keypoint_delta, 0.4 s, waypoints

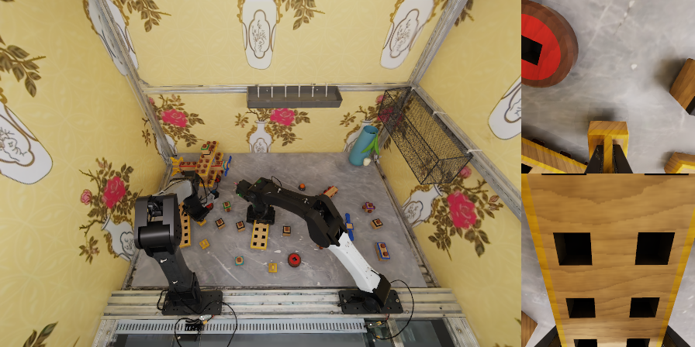R -10 848 437, 0 100 -2, 99 -1 -11, 63. L -274 839 456, 1 100 0, 76 0 -65, 5. Camera 882, -1 76 65, 100 2 0

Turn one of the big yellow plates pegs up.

R502503499540500496458501504 L500507498498500505506500498
